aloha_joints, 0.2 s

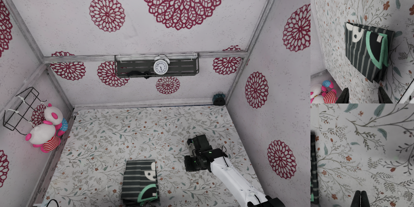R joints 13 78 50 -44 -15 11, 263 -200 89, 25 31 -92, 12 -95 -29, 3. L joints -97 107 85 -83 -44 -24, 78 -4 147, 73 9 -68, -66 -14 -74, 40. Camera -61 -44 887, 69 -1 -72, -3 -100 -2
[-1.690, 1.870, 1.488, -1.454, -0.774, -0.415, 0.43, 0.224, 1.355, 0.867, -0.764, -0.257, 0.194, 0.03]

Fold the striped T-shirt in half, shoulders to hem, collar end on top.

[-1.682, 1.872, 1.509, -1.471, -0.769, -0.408, 0.44, 0.224, 1.355, 0.867, -0.764, -0.257, 0.194, 0.03]
